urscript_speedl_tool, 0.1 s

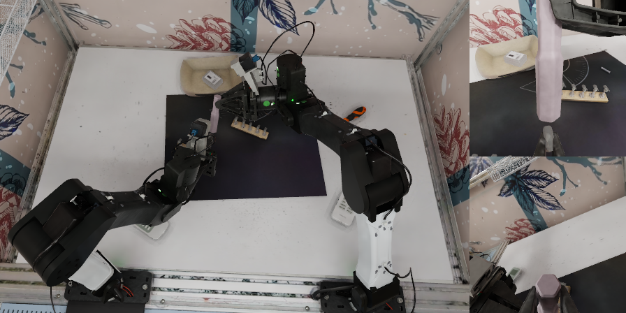R -22 704 468, -99 11 -5, 1 44 90, 19. L -52 783 403, 34 35 87, 94 -3 -35, 5. Camera 891, 2 91 42, 100 -2 0

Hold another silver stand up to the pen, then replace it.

speedl(in_tool([0.000, 0.000, 0.000, 0.00, 0.00, 0.00]), a=5) # right
rq_move(237) # right
speedl(in_tool([0.024, 0.009, 0.066, -0.01, 0.07, -0.01]), a=5) # left
rq_move(250) # left
